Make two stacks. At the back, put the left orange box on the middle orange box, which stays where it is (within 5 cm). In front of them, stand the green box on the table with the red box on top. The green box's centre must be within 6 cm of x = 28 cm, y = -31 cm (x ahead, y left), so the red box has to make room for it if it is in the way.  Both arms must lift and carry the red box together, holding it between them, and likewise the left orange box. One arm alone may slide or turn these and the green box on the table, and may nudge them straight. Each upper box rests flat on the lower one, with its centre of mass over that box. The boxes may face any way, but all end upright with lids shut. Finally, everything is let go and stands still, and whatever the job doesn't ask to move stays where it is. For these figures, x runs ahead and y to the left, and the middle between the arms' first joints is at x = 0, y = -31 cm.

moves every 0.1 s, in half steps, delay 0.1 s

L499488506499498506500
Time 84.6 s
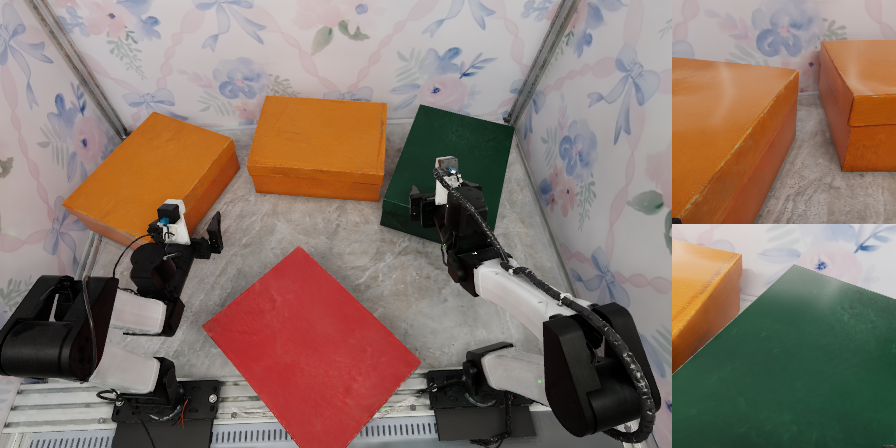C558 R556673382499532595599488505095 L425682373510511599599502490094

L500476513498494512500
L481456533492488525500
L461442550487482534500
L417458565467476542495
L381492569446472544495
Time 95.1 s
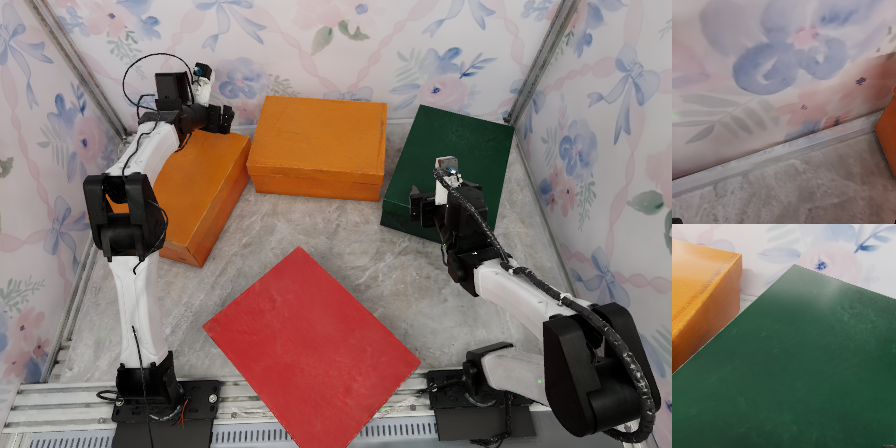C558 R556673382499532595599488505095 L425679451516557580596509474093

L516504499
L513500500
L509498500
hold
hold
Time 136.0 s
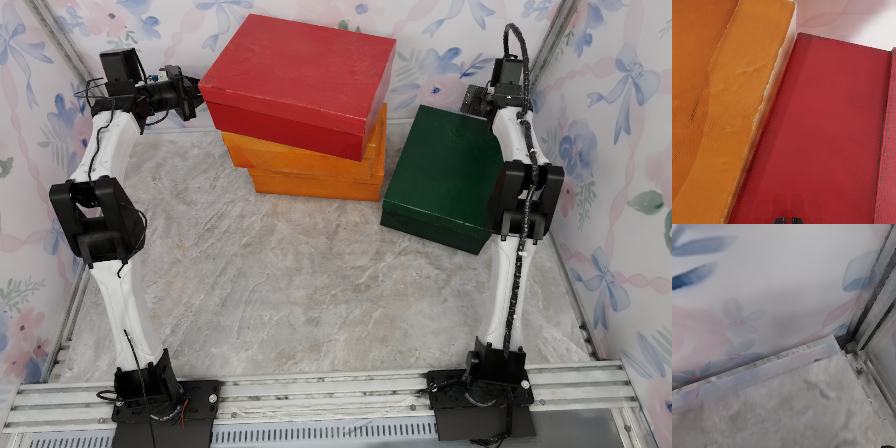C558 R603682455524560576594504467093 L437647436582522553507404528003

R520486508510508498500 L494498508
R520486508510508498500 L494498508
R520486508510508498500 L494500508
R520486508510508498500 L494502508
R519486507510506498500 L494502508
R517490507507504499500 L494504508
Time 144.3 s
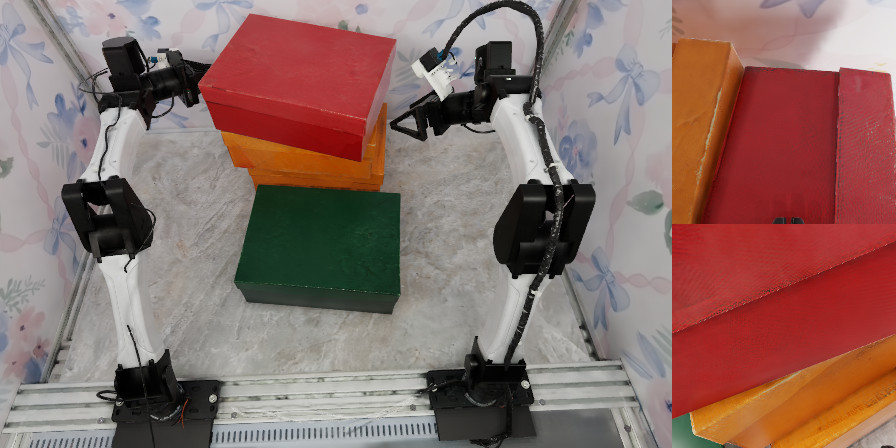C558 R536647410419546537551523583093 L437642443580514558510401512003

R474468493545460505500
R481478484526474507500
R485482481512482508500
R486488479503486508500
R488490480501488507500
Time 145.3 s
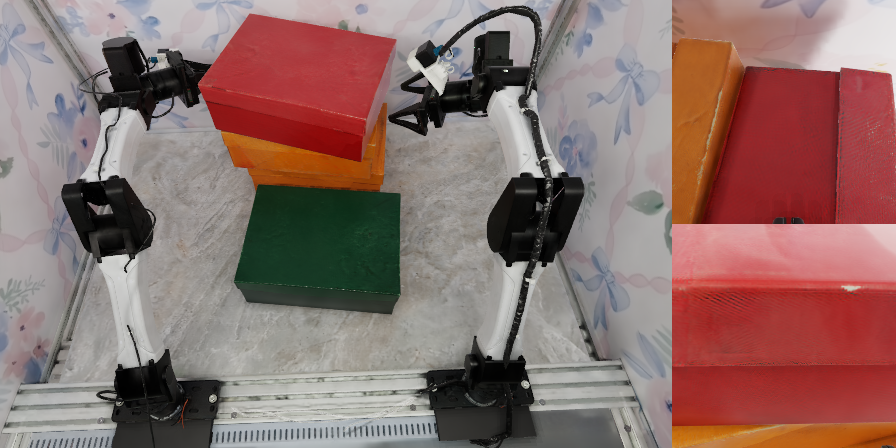C558 R533643413413537533535498594093 L437642443580515558509401512003

R490494481496492507500
R490494481496492507500
R490494481496492507500
R491496482496492507500
R494498486495494504500
R497498489
R497498492
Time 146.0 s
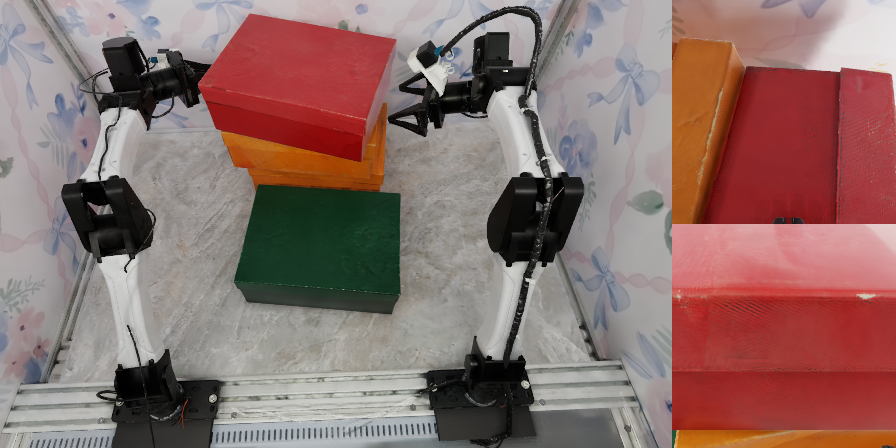C558 R533642411411535530532500595093 L438642443580515558509401512003

R498498495
R497498496
R497496496
R498496499
hold
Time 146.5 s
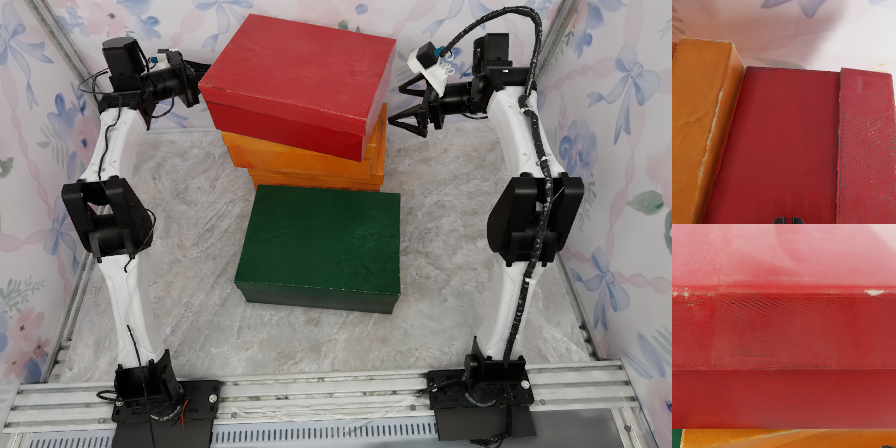C558 R532642411411535529532502595093 L438642443580515558509401512003

R500496500
hold
hold
R484508505 L514510494491500500500
R468518510 L531520489481500497500
R452522518 L549520483474500498500
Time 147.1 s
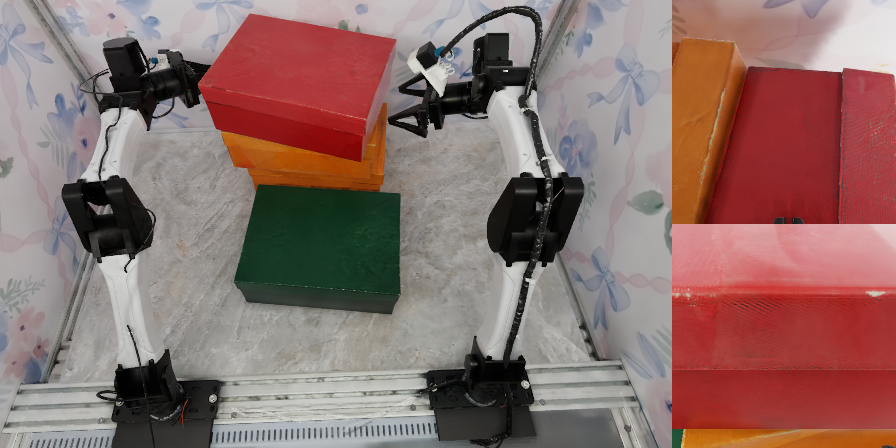C558 R532643411411534529532501595093 L438644443580515558509401513003

R436520519 L562510476471500496500
R443508515503500499500 L565484466481508497500
R457504514503500499500 L561472460489514494500
R458502503504494502500 L578464446493528492500
R445500494505488503500 L608458430495542488500
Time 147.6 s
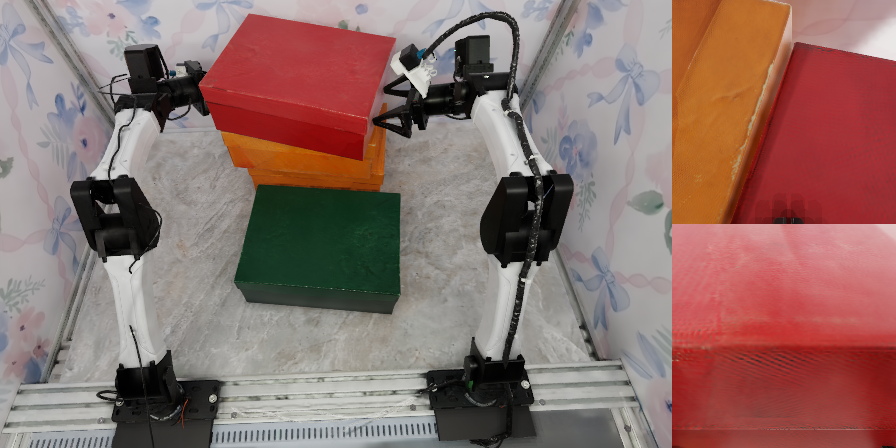C558 R525644412410534528530501595093 L445649442580522556508404526003

R439498491507486504500 L618456424496546487500
R436496489506484505500 L626454417496550487500
R437480487510484507500 L625432416500552487500
R435464487514482507500 L626410414505552487500
R435454487514482507500 L624398413507552486500
R438444486514484507500 L626396414507554486500
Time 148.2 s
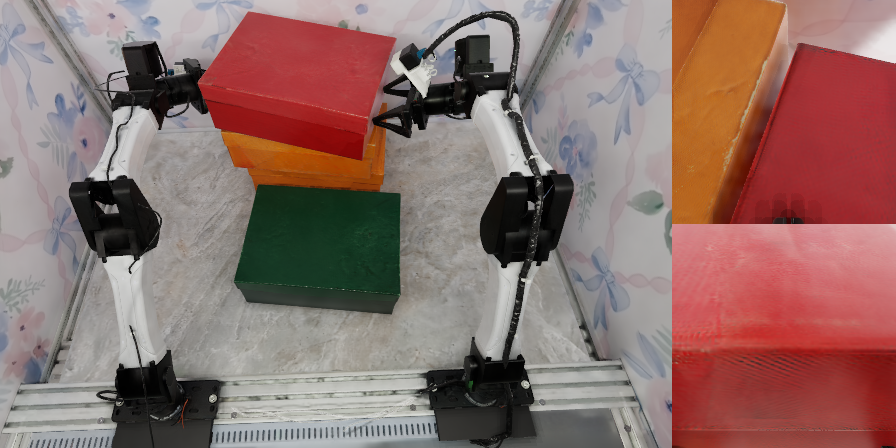C558 R525643412410533528530500595093 L445646441579523557508404527003

R438450481511484506500 L627406408506556485500
R440458476506484505500 L627416403501556485500
R441470479506484505500 L628446406497556485500
R440482480504484505500 L628454409497556485500
R441488483504484505500 L627448411501556485500
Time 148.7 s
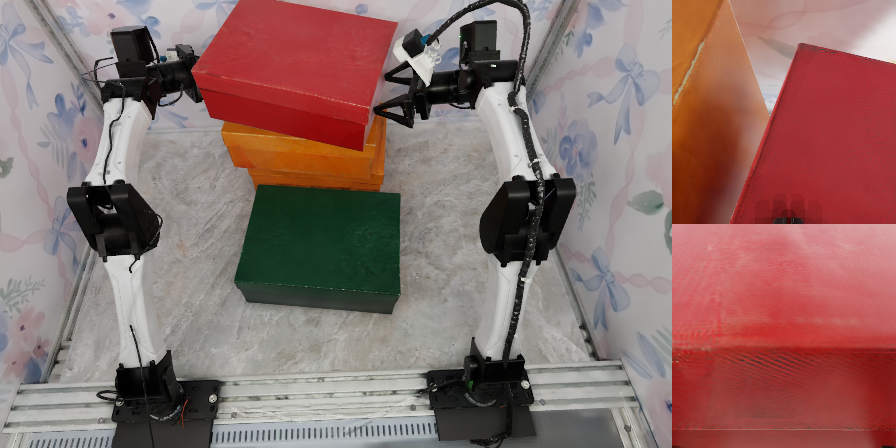C558 R525636411410532529529498596093 L445638440579522557508404526003

R440488485506484505500 L627446412504556484500
R440488485506484505500 L628444413506556485500
R440488485508484506500 L628442413506556485500
R440488485508484506500 L627442412506556485500
R440490485508484506500 L628442413506556485500
R442480477508482506500 L626434401506556485500
R445474467506482505500 L625424389507556483500
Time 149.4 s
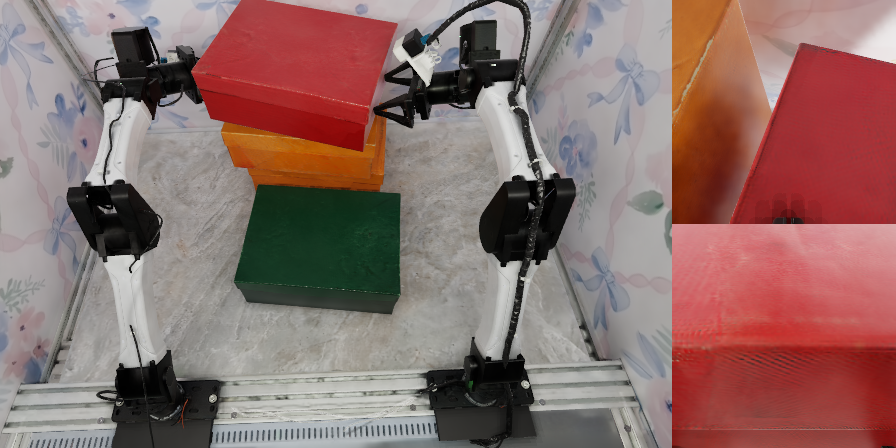C558 R525636411410532528529499596093 L445639440579523557508404527003

R451466452508480506500 L624418370507556483500
R454458440508480506500 L620398355511558483500
R460454425512478506500 L618380338518558482500
R464456414515478506500 L616372328522558480500
R468462405515476506500 L613382317524558481500
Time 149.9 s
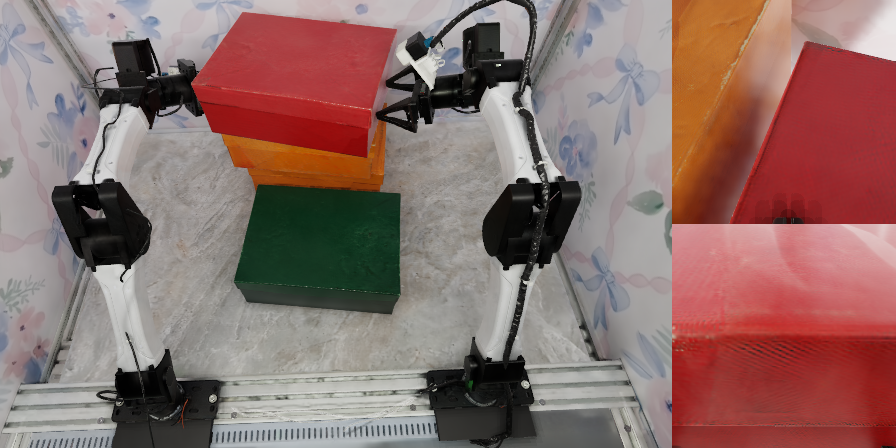C558 R525635405409532525527503596093 L445643431579527555508407535003

R472470402515476506500 L609392316524558481500
R476476399512476506500 L607402312522556480500
R477480396512478506500 L602410307522554480500
R481478393512478508500 L599412306520554479500
R484476392512478508500 L596412306522554480500
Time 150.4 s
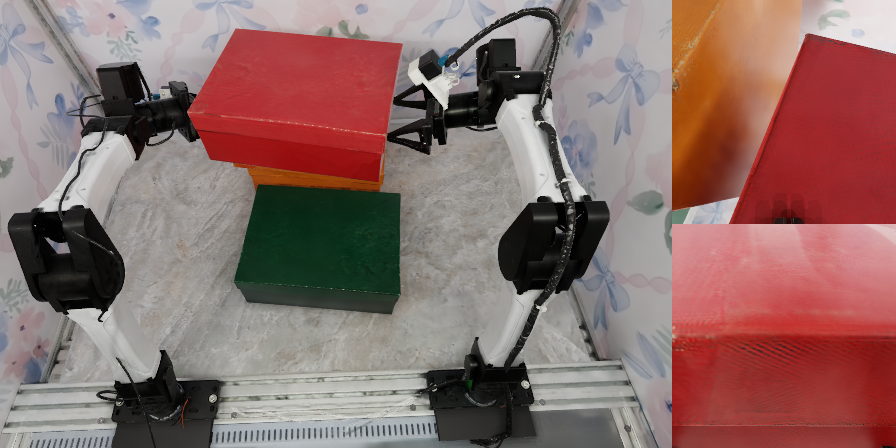C558 R528633389407531519521502598093 L447640410579526555507406534003

R486476396510478507500 L592414309522556480500
R489482395508480506500 L588422309519556481500
R491486396506482505500 L585430310517556480500
R493486395503482506500 L582434311515556481500
R493486395504484502500 L581444312515554481500
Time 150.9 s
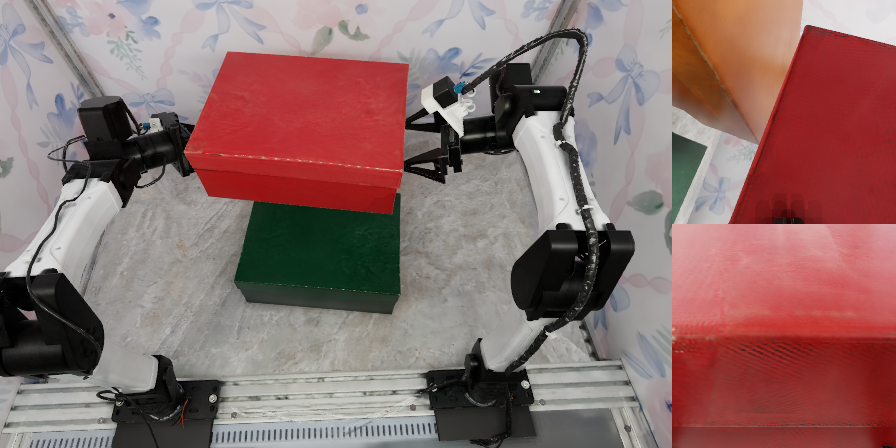C558 R531631371406531514515500599093 L448637387579523557505405532003

R494490398501484498500 L579452313515552481500
R491526414500486496500 L577492339514552482500
R487560435499488493500 L574524367513552484500
R484594460498490495500 L572552400512552486500
R482602482502492496500 L570562421514552487500
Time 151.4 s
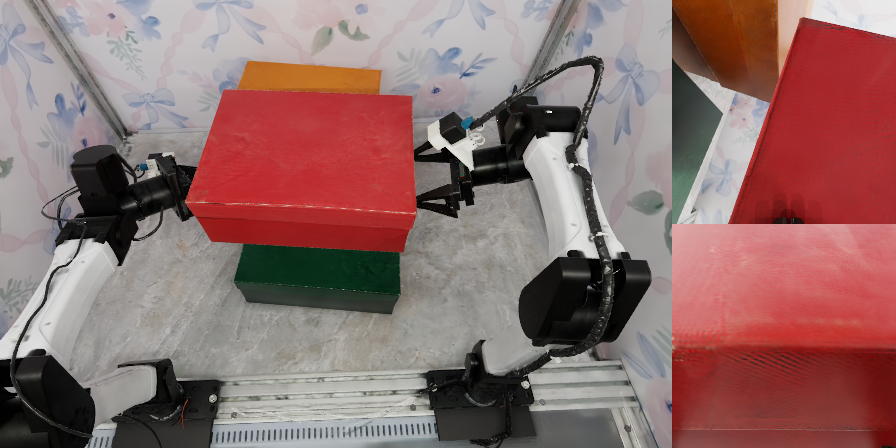C558 R533638356407536509510502599093 L450645368579521557503405532003

R480598494509492500500 L567552431518552487500
R479590498514492503500 L567546440521550486500
R477572501518492505500 L565536444523550487500
R476558503517494507500 L565528444523550487500
R474538502516492508500 L564510445523550485500
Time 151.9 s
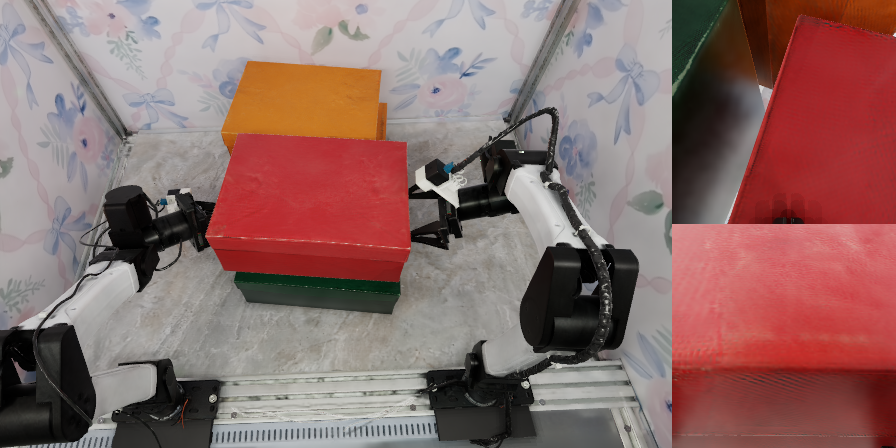C558 R534661354409541507510505599093 L450667366580523556503406535003

R474528502513492509500 L563502443521550486500
R472520501511492510500 L563496443519550485500
R474520498508494511500 L564494441516550486500
R474520498504494509500 L563494440512550486500
R475516496503494508500 L564494438507550486500
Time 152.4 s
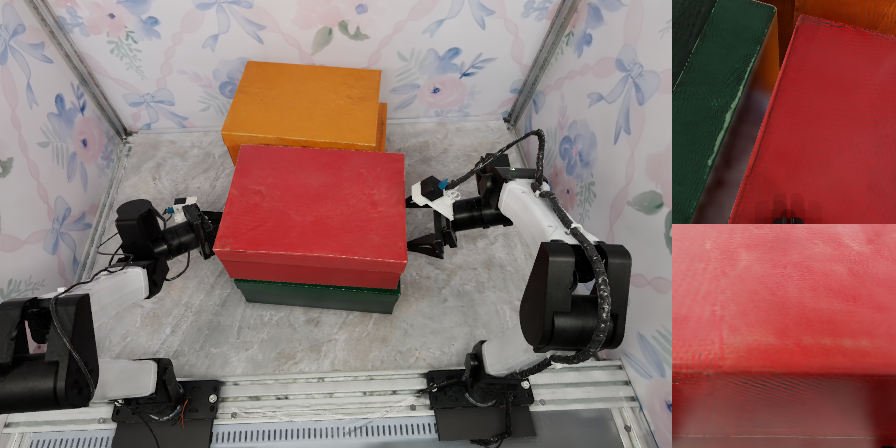C558 R534670355409542509510500600093 L450675367580521557503405531003

R477512497502494505500 L561492439506548488500
R479512496500494504500 L558492440505546487500
R486512497497496501500 L548488451506538489500
R492514498496500498500 L539486464506530492500
R503516499497502494500 L524484476506522492500
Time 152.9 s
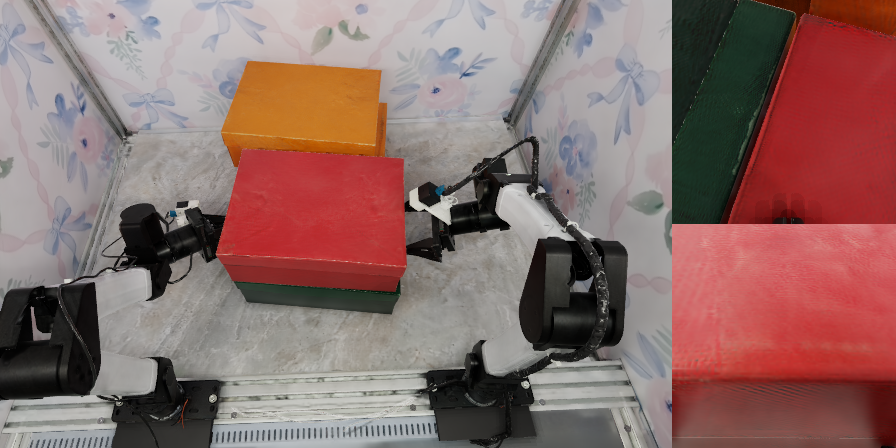C558 R534674355410543509510499600093 L450678367580521557503405531003

R513522500496504491500 L509486487507514495500
R528518499496502491500 L495482488507514495500
R541514494495502493500 L478482491505514496500
R551510493496504491500 L469480491505512496500
R552504491499506488500 L463478494503506499500
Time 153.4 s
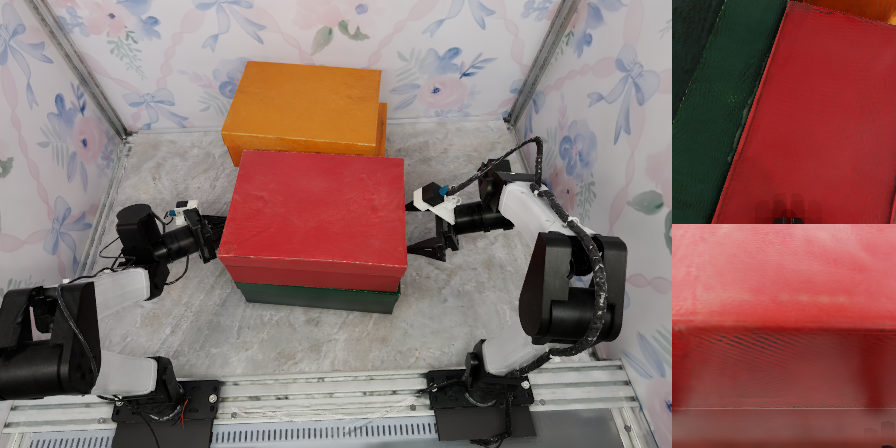C558 R538675357411544511512498599093 L449677365582518554502404529003

R555500495506512485500 L466472491504506500500
R563498501508518480500 L467466490504506500500
R557494503511520479500 L469462486504506500531
R548492502511518479500 L472462481502508501531
R528500499506510485500 L477462475500508500540
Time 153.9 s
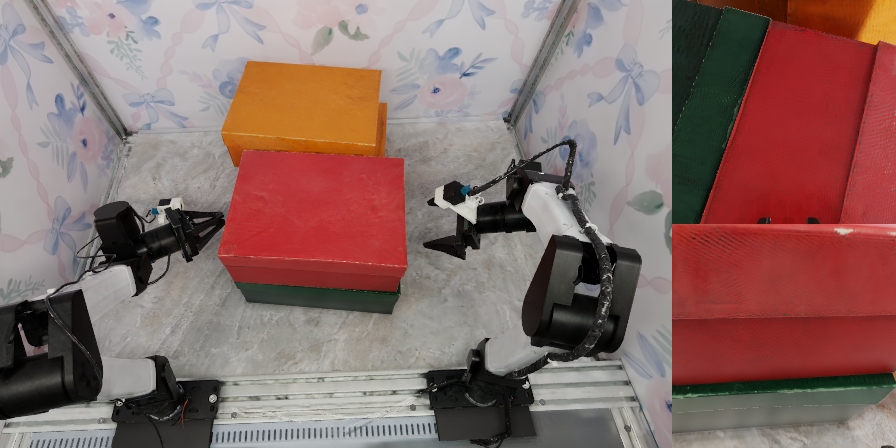C558 R549674359416549524521489597093 L442673364582518555502404528024

R516508495498506490500 L480460474500510500540
R507512490492504494500 L482464470499508497540
R506510489491504495500 L482464470497508496531
R506510489493504496500 L482464470498506495517
R506510489493504496500 L483462471498506495506
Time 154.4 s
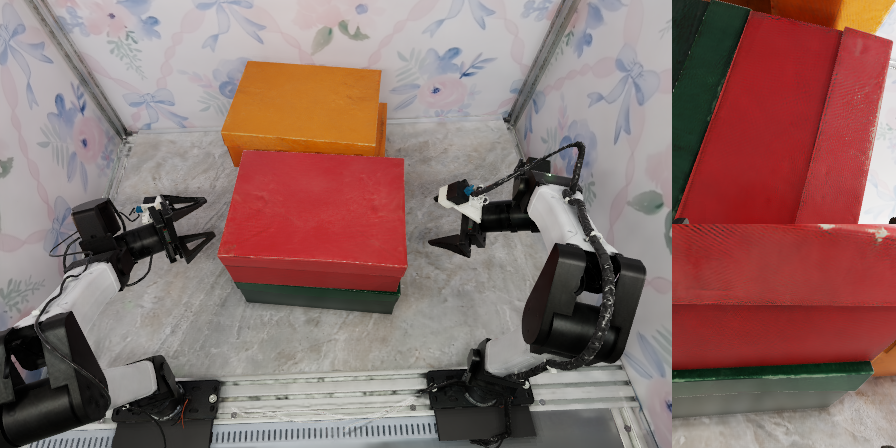C558 R551673360419551528523485596093 L437667361582519553504404527090

R506508489493504496500 L491470478500506496500
R504508488493504496500 L498478483500506496500
R504508488493504496500 L501484489500506496500
R504508488493504496500 L499484493
R504508488491504495500 L497482496
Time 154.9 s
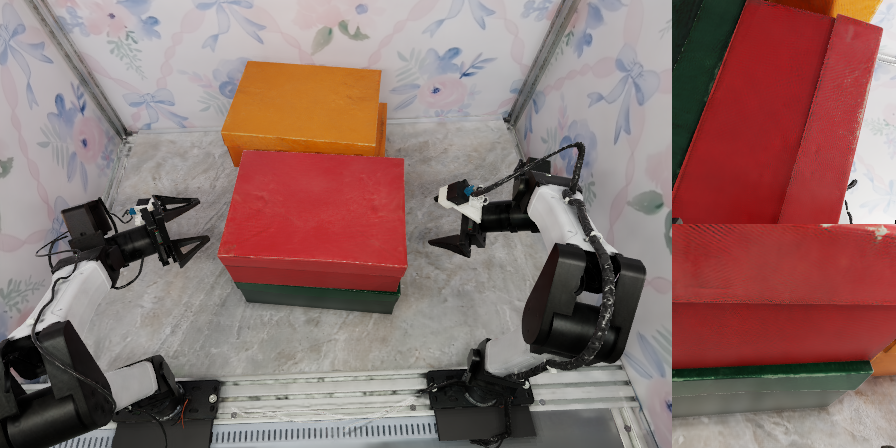C558 R551674360419551528523484596093 L436665358583519552504404529093

R504508488491504495500 L496480498
R503506490493502496500 L496478498
R503504490495502497500 L496480498
R503502490494502499500 L496480498
R503502490494502499500 L496480500
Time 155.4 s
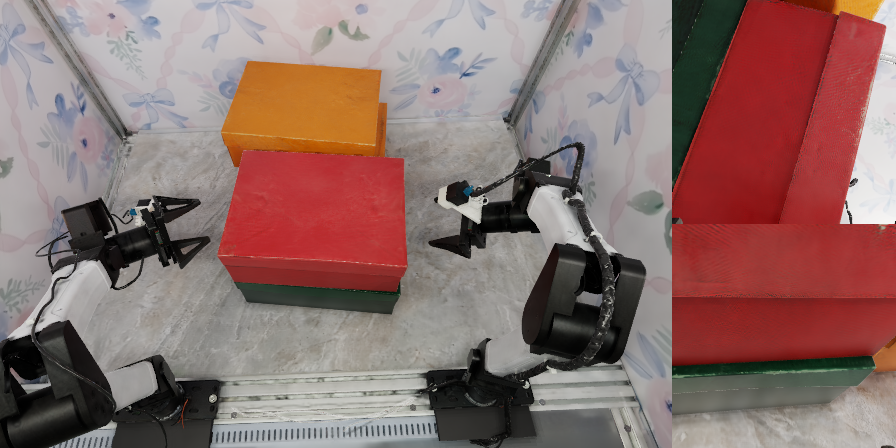C558 R552674360419552528523485596093 L436665357583519552504404529093

R501502489494502499500 L496480500
R501502489 L496480500
R501502489494502499500 L496480500
R501502489 L496480500
R501502489 L496484498
R501502489 L499492497
R501502489
R500502491
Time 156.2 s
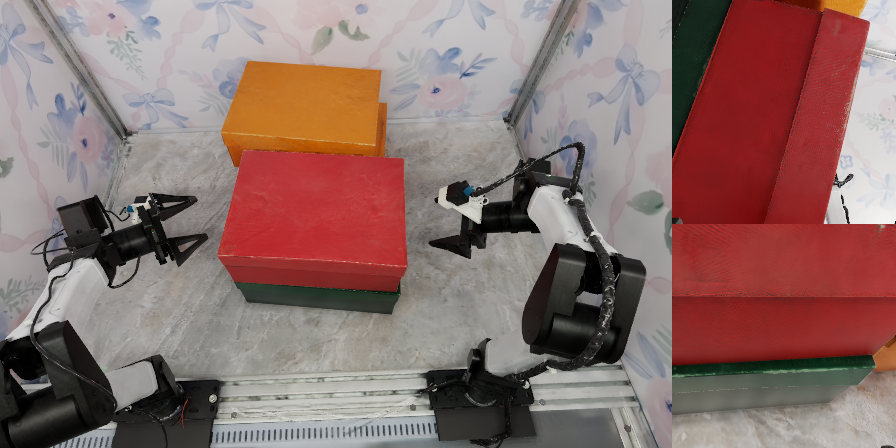C558 R552674359420553528524486596094 L435663358584517551503404527093

R501502494
R500502496
hold
hold
hold
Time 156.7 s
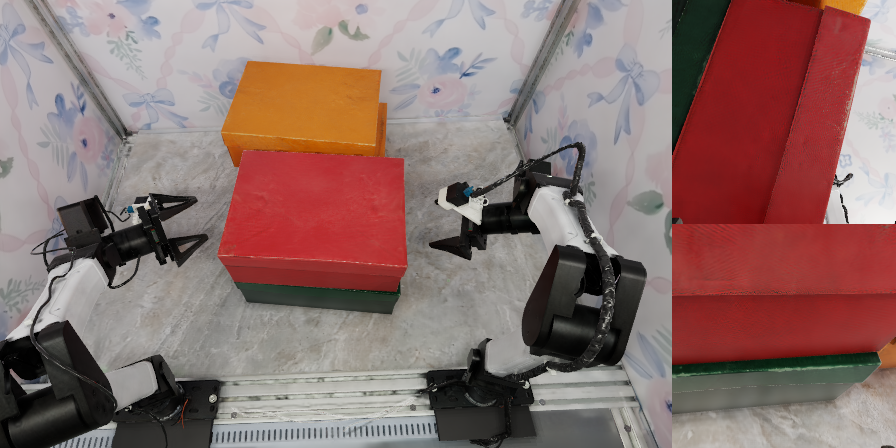C558 R552674359420553527524487596094 L435663357584517551503404528093

hold
hold
hold
hold
hold
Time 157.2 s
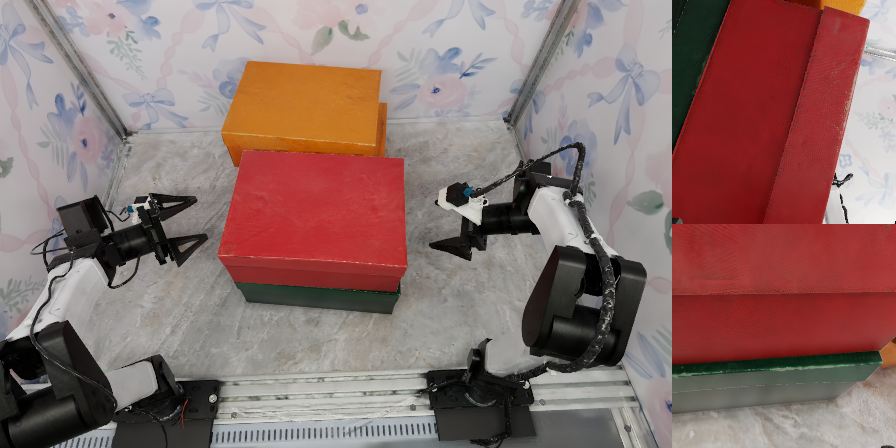C558 R552674358420554527524488596094 L435663357584517551503404527093

hold
hold
hold
hold
hold
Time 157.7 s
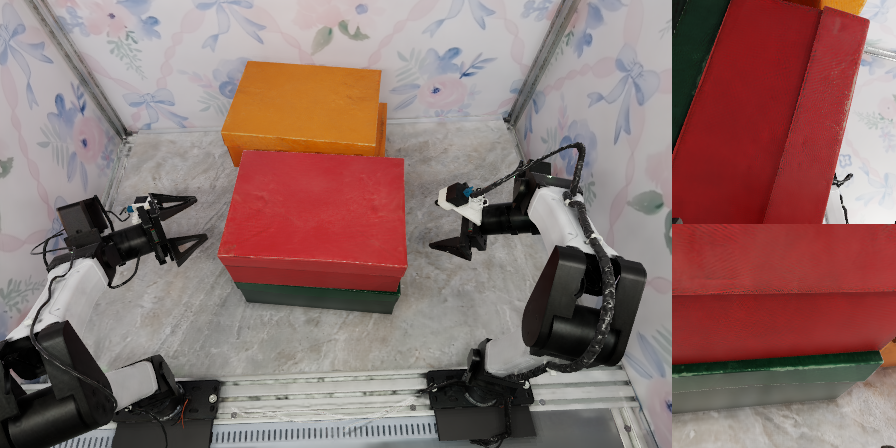C558 R552675358420554527524488596094 L435663357584517551503404527093

done
